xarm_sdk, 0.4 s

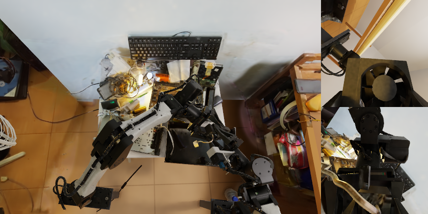R 255 -155 238, 73 68 -4, 48 -47 74, 42. L 273 -175 190, -52 -83 -21, 49 -49 72, 75. Camera 44 21 926, 39 2 -92, 10 -100 2
right.set_servo_cartesian([254.5, -155.3, 237.9, 92.7, -42.2, 131.0])
right.set_gripper_position(377)
left.set_servo_cartesian([272.6, -174.6, 190.0, 106.3, 41.1, -21.1])
left.set_gripper_position(681)

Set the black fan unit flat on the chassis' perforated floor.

right.set_servo_cartesian([255.3, -156.8, 240.4, 92.2, -41.8, 130.8])
right.set_gripper_position(0)
left.set_servo_cartesian([274.3, -172.1, 190.9, 106.3, 41.1, -21.1])
left.set_gripper_position(850)
